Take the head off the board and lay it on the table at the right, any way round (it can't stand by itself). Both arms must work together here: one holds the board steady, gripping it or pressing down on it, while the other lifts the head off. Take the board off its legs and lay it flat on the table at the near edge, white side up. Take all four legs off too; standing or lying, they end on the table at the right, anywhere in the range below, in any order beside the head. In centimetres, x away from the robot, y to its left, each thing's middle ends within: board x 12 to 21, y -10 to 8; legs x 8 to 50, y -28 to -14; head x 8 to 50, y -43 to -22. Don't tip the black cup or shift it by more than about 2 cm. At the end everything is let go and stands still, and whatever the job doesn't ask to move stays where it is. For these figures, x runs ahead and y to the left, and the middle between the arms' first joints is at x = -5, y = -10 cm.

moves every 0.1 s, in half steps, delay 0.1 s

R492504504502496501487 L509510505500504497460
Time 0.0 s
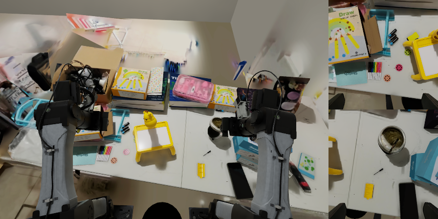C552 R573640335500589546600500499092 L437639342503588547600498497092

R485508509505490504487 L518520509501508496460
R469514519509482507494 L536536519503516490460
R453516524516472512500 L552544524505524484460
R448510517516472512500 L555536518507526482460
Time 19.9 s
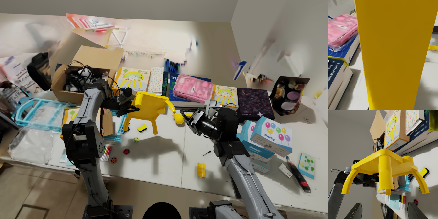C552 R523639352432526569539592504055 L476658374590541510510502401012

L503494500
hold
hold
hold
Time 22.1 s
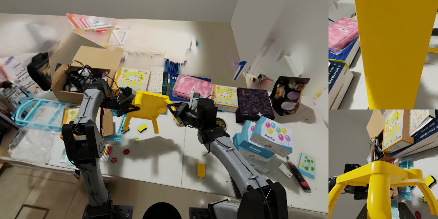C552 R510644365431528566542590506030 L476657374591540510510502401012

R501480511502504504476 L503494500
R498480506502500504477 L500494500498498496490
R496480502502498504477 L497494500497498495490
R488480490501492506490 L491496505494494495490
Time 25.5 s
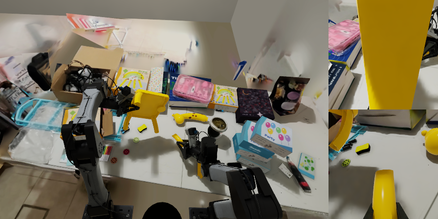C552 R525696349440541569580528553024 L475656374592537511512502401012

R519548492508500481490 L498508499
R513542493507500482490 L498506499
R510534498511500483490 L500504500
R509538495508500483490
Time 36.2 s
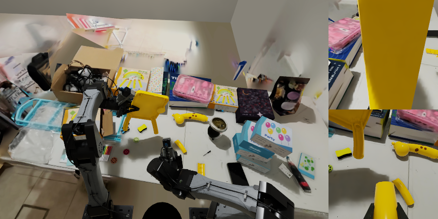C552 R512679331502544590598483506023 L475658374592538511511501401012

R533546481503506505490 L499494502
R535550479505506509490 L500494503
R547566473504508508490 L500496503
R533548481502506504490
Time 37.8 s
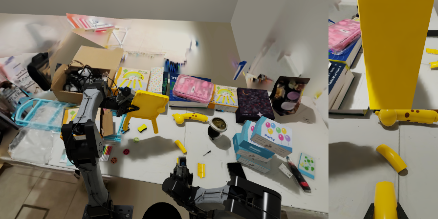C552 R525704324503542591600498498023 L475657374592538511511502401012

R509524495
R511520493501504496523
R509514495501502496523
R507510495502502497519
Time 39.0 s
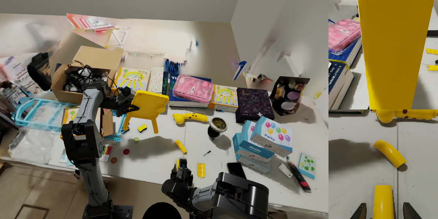C552 R526708323505541591600498495045 L475657374592538511511502401012

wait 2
R498492499
R500482497
R492452501502500507500
R481426505504500514500
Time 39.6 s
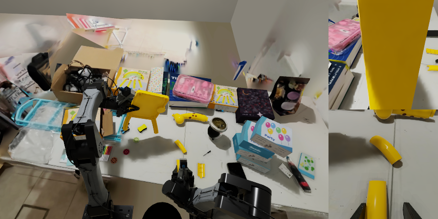C552 R529708322507544590600492496045 L475657374592538511511502401012

R455414515506498528509
R436412523506496538509
R422428530503494544505
R413440532500492548500
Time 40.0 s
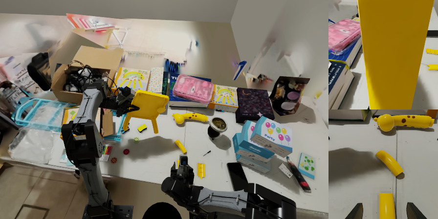C552 R524698323503542591600501496053 L475657374592538511511502401012

R430458526497492539500
R429462528494492539500
R422460530495492545500
R428460527497492539500
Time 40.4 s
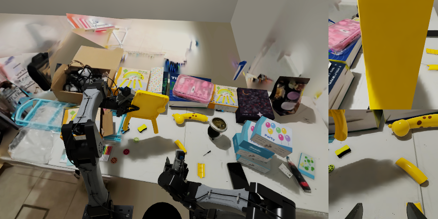C552 R515692327493542590598519499054 L475657374592538511511502401012

R426460528496492540500
R421456532495490545500
R431458529497492539500
R426456528496490540500
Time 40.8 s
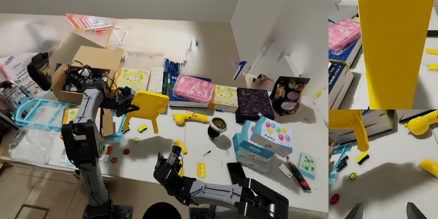C552 R505688331483541590593537500054 L475657374592538511511502401012

R421454532498490544500
R431456529497492539500
R429456528496490540500
R421450532497490546500
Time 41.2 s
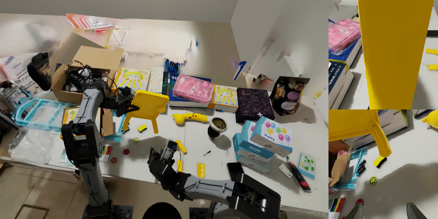C552 R496684334474539589585553502054 L475657374592538511511502401012

R432454527499490540500
R428454527498490542500
R424450531496490543500
R432452527498490537500
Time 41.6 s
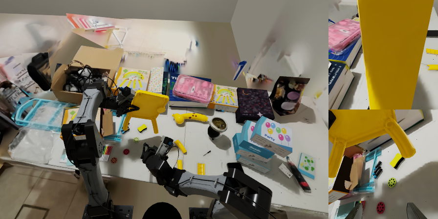C552 R486680338465534587574567503054 L475657374592538511511502401012

R431450529499490540500
R431452529499490540500
R433454529498490537500
R442454528498490534500
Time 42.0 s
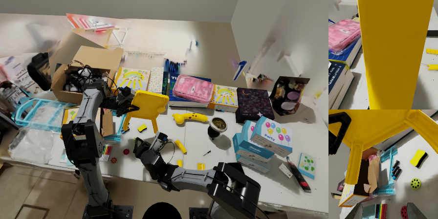C552 R476676342458528586561579504054 L475657374592538511511502401012

R450456527498490532500
R456456526500492528500
R461460523500492526500
R464464520501492521500
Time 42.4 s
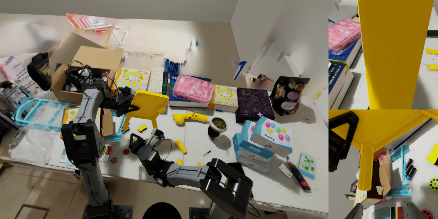C552 R471673345453524585550586503054 L475657374592538511511502401012

R471466517503492518500
R473466517502494517500
R477466520503494515500
R475464521503494515500
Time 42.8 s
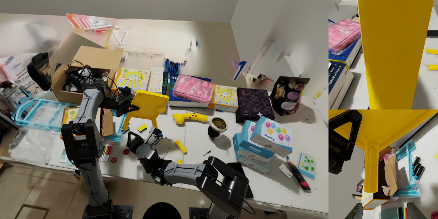C552 R468671346451522585545589503054 L475657374592538511511502401012

R475466521503494515500
R479468517503494512500
R483470512504494511500
R486470512505494509500
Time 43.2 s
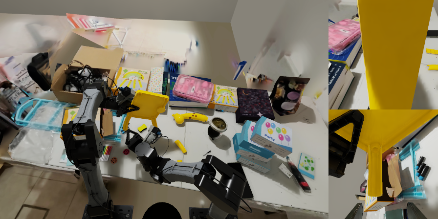C552 R466670348450520584541591502054 L475657374592538511511502401012

R486472512504494508500
R488474511505494507500
R487474510505494507500
R489480507503496505500
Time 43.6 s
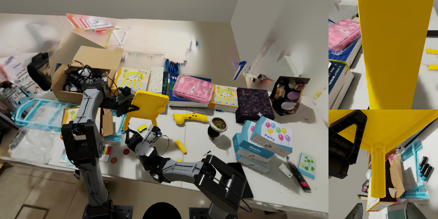C552 R466669349449519584539592503054 L475657374592538511511502401012

R492488504
R496494502
hold
hold
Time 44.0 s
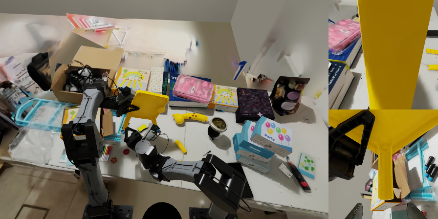C552 R465667349447517583537593505054 L475657374592538511511502401012

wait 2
R497500507
R493502512
R483508527
R476512537500500497500
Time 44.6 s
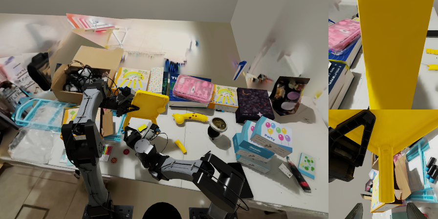C552 R464667351448517584537593505054 L475657374592538511511502401012

R469516545
R468516543
R474514533
R481514521
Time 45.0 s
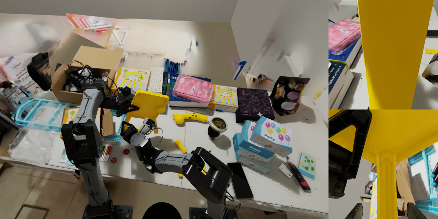C552 R459669359448516584537593505054 L475657374592538511511502401012

R490508510498498496460
R495508503498498496460
R499508502498498496466
R497504500498500499478
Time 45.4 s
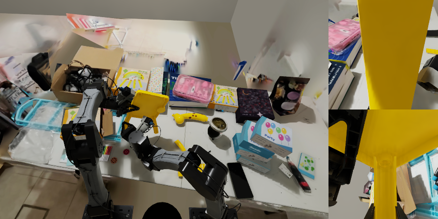C552 R457670361448517584538592505022 L475657374592538511511502401012

R494506495498498499478 L499500502
R492508491498496499478 L498498503503500500490
R482510478497490498490 L494498508509500502490
R472514465495484496490 L491496511513500503490
R467518455495480496490 L490496515516500502490
R457520442494476495490 L488494518522500502490
R449524426494470495490 L487492523526502503490
R442528413492466494490 L486490527532502505490
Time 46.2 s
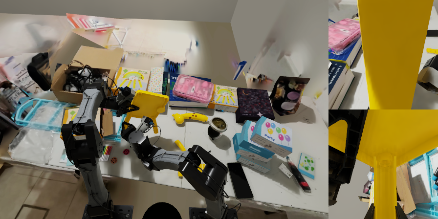C552 R457670361448517584539592505022 L475657374592538511511502401012

R448530392492464491490 L485490529535502505490
R453532373492462488490 L482490532536502506490
R485532375492464478490 L483490527535504505490
R517528388491468470490 L484490523530504504490
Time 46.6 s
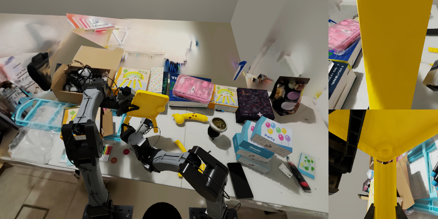C552 R455673354443521580542591506022 L475656376591539513511508401012

R541496448499486479490 L488500508513502503490
R568474495505498481490 L492508504502500501490
R578482508504500475490 L496510499496498499490
R590494513504500470490 L497510498493498499490
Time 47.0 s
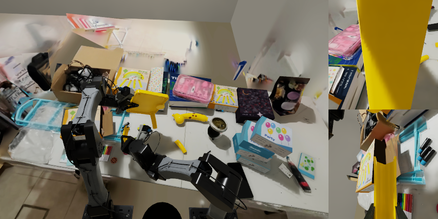C552 R459675345440532573554584507022 L474655378591538515509517402012

R592490512507500469490 L499510492488498498490
R591490511508498468490 L502512488484498498490
R588492509505498468490 L503512487483498499490
R588494509506498467490 L503514487481498498490
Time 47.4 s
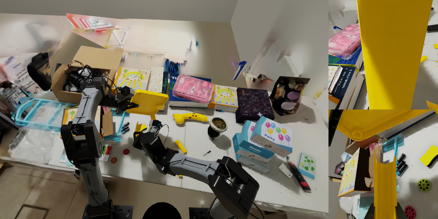C552 R473674349448542574568573506022 L474655377591538514510514401012

R589496510506498467490 L503514487481498498490
R588500509505498468490 L504514488483498499490
R586512507501496467490 L503514490486498499490
R585522506498492468490 L503514490486498499490
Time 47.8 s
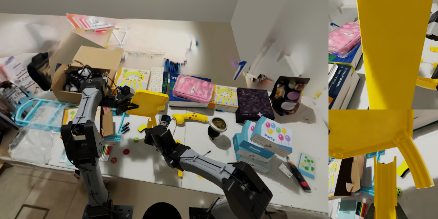C552 R488674354457550575580560506022 L475655376592538513511508401012

R582528507498492468490 L504514488487498500490
R579536504495490471490 L503514490488500498490
R576544502494488472490 L503514490490500500490
R575550499493488471490 L502512491493500499490
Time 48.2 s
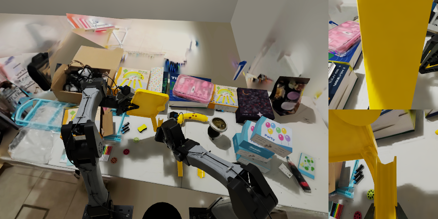C552 R501679358465559573588547505022 L475655375592538512511505401012

R552538493495488478490 L502512494
R552542493492488478490 L502512494
R559550496490490477490 L501508496
R571562501488490473490 L500504497
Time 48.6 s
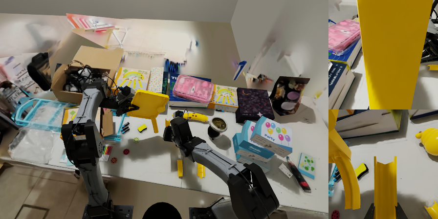C552 R511683360469565570593537507022 L475656374592538511511502401012

R552558493488490477490
R552562490486490476490
R556562494486490476490
R571568501486490473490
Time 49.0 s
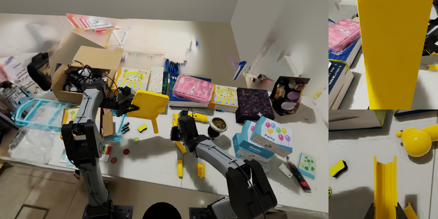C552 R521689363475571566596526508022 L475656374592538511511502401012

R552554496488492477490
R547552496488490477490
R542550498488488477490
R547550502488490477490
